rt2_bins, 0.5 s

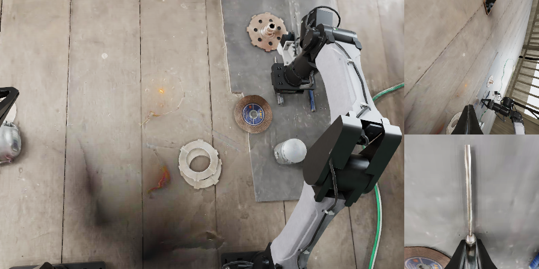R 438 -309 13, -4 1 -100, 2 -100 -1, 14. L 364 277 184, 67 -46 -58, 48 -34 81, 0. Camera 178 21 767, 18 -15 -97, -3 -99 15

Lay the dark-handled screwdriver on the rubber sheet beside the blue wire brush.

0 128 128 128 128 129 128 172 128 128 128 128 128 128 255
